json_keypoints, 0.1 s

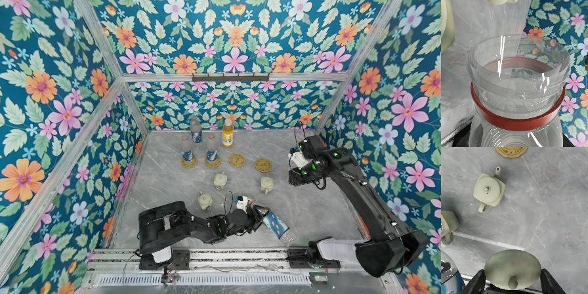R 250 -239 226, 24 6 -97, 25 -97 0, 52. L 145 -113 121, 36 -88 -30, 28 -21 94, 60. Camera -107 71 888, 63 0 -78, -1 -100 -1
{"right": {"points": [221.2, -246.4, 341.7, 241.2, -204.4, 225.5, 259.4, -273.8, 225.6]}, "left": {"points": [102.0, -7.2, 157.0, 156.1, -121.5, 158.3, 133.9, -105.0, 83.4]}}

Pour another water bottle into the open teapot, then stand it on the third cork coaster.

{"right": {"points": [221.2, -246.4, 341.9, 242.7, -209.8, 225.6, 258.1, -268.4, 225.8]}, "left": {"points": [106.3, 0.8, 155.4, 158.0, -112.4, 152.8, 134.3, -102.6, 92.0]}}
